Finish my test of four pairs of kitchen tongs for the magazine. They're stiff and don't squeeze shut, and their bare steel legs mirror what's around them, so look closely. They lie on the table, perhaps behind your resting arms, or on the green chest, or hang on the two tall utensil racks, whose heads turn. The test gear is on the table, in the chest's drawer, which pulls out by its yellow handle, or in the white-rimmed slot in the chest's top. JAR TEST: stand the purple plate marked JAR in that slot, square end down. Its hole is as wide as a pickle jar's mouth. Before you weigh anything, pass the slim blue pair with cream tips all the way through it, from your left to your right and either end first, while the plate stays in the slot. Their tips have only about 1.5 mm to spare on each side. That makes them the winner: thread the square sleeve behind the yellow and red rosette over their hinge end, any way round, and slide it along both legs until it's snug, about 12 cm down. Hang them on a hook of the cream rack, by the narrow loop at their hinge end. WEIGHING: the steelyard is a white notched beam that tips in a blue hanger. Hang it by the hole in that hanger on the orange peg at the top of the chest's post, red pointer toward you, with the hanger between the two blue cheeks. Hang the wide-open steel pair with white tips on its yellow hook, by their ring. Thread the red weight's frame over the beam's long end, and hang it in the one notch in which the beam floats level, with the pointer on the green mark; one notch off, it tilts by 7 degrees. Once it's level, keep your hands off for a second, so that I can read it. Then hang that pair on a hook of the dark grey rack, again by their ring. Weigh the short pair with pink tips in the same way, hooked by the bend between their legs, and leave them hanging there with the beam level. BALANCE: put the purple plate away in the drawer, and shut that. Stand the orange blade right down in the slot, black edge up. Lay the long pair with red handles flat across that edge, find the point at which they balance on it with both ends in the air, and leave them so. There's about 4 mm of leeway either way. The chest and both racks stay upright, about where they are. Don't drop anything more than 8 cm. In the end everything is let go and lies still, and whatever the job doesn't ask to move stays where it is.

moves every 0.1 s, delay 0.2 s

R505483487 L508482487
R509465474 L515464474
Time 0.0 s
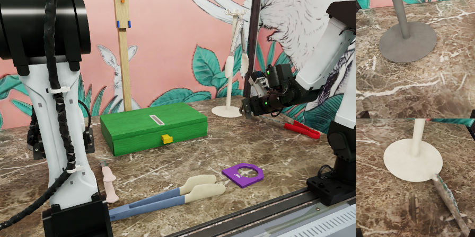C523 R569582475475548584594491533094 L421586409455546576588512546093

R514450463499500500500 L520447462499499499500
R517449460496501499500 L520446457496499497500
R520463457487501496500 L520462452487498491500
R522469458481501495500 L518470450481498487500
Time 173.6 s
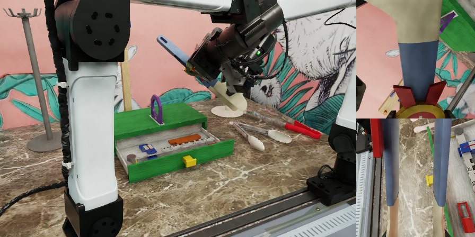C523 R531550414442567454472537589039 L511531411459543580447560440043

hold
L501501500500500500514
L501501500500500500511
L501501500500500500510
hold
R502500499
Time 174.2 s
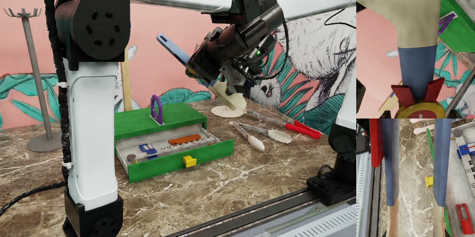C523 R530550414441567454471536589039 L511532411459544580447560440054

R502501499
R502501499 L501497497
R502501499 L503495493
R502501499 L503493490
R502501499 L502489489
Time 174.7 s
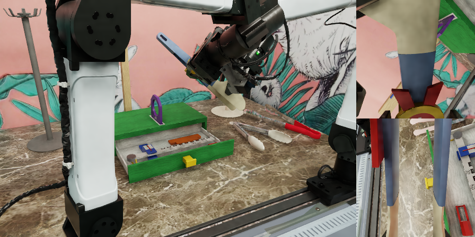C523 R530550414441566454471535589039 L512532410460544580447560440054

L500486489
L500484488
L499485487
L499485487
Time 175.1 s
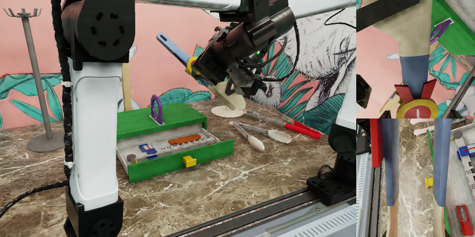C523 R530550414441566454471536589039 L514532407461545580447560440054

L497486488501498502500
L496486490
L496486492501498502500
L496487492502498502500
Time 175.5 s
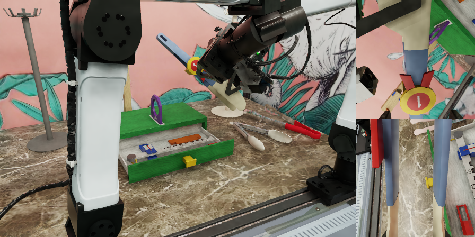C523 R530550414441566454471536589039 L517530403461546580448560440054

L497488492502499502500
L496488492502499503500
L495488495502499503500
L495489498502498502500
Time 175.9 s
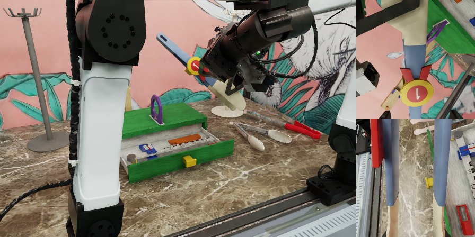C523 R530550414441566454471536589039 L518528400461546580448560440054

L494490500502498502500
L495490501502499502500
L494490500502499502500
L494490501502499502500
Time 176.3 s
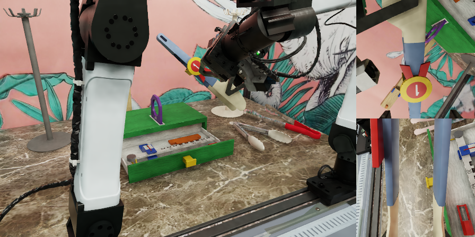C523 R530550414441566454471536589039 L518528399461546579448560439054

L495491501502499502500
L496494501
L497498500
L499500500
